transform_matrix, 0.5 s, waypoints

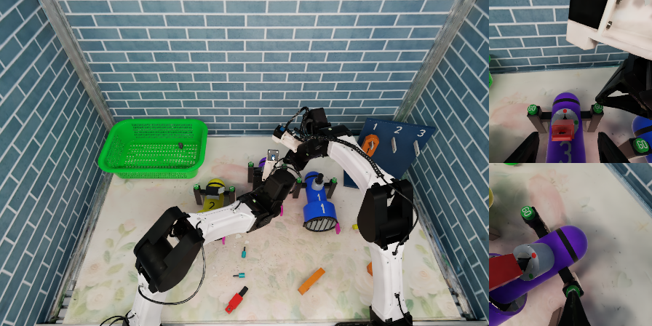R 507 -100 133, 32 47 -82, 83 -56 0, 0. L 441 -40 165, 93 -9 -35, -10 -100 0, 55. Camera -106 45 886, 63 0 -78, -1 -100 0
right matrix: 0.457 0.830 0.320 0.507 0.682 -0.558 0.473 -0.100 0.571 0.002 -0.821 0.133; gripper: 0.000
left matrix: 0.352 -0.098 0.931 0.441 -0.034 -0.995 -0.092 -0.040 0.935 0.001 -0.354 0.165; gripper: 0.055

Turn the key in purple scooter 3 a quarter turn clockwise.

right matrix: 0.457 0.829 0.321 0.508 0.682 -0.559 0.472 -0.100 0.571 0.003 -0.821 0.133
left matrix: 0.362 -0.107 0.926 0.459 -0.071 -0.994 -0.087 -0.037 0.930 -0.034 -0.367 0.141; gripper: 0.056
